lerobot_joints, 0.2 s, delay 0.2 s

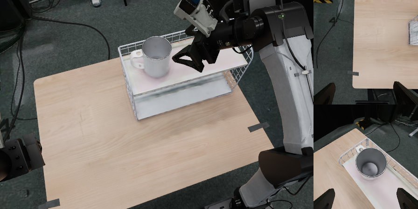R joints -5 101 122 -74 -39 -39, 405 -158 365, 52 59 -62, 74 -67 0, 92. L joints 13 78 103 -86 6 10, 273 276 324, 48 0 -87, 3 -100 1, 91. Camera 59 30 812, 42 -14 -90, -32 -95 0
{"right_j1.pos": -4.6, "right_j2.pos": 100.6, "right_j3.pos": 122.4, "right_j4.pos": -74.5, "right_j5.pos": -38.7, "right_j6.pos": -39.0, "right_grip.pos": 100, "left_j1.pos": 13.1, "left_j2.pos": 77.7, "left_j3.pos": 102.5, "left_j4.pos": -86.4, "left_j5.pos": 6.1, "left_j6.pos": 10.1, "left_grip.pos": 99}

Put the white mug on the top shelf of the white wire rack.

{"right_j1.pos": -5.3, "right_j2.pos": 100.9, "right_j3.pos": 122.2, "right_j4.pos": -74.2, "right_j5.pos": -38.8, "right_j6.pos": -39.2, "right_grip.pos": 100, "left_j1.pos": 13.1, "left_j2.pos": 77.7, "left_j3.pos": 102.5, "left_j4.pos": -86.4, "left_j5.pos": 6.1, "left_j6.pos": 10.1, "left_grip.pos": 100}
